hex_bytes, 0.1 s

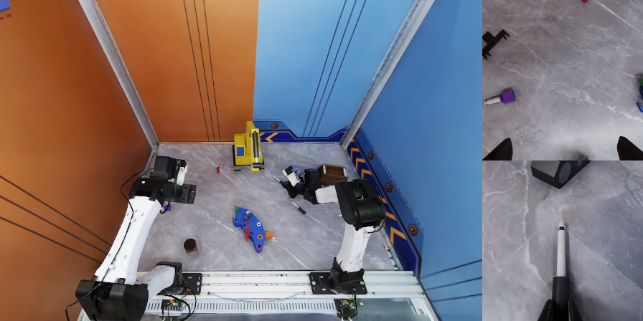R 225 860 569, -52 60 61, 76 -1 65, 13. L -223 656 395, 6 88 47, 99 0 -14, 86. Camera 874, 0 76 65, 100 0 0

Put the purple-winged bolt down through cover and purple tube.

8077D87C381D7B47C7FFF800800800800800800184
